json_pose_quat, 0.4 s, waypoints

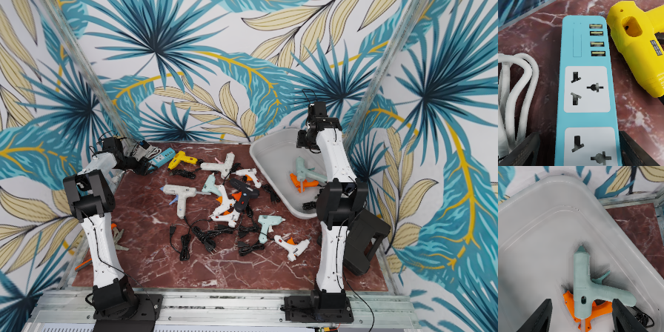R 562 -316 193, 52 -9 -85, -15 -99 1, 57. L 579 406 21, 52 -46 -72, -65 -76 2, 68. Camera -65 -66 832, 62 -1 -78, 1 -100 1
{"right": {"position": [0.562, -0.316, 0.193], "rotation": [0.026, 0.959, -0.073, 0.271], "gripper": 0.057}, "left": {"position": [0.579, 0.406, 0.021], "rotation": [0.138, 0.870, -0.317, 0.350], "gripper": 0.068}}

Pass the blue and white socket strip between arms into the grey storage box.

{"right": {"position": [0.561, -0.316, 0.195], "rotation": [0.026, 0.959, -0.073, 0.272], "gripper": 0.059}, "left": {"gripper": 0.065}}
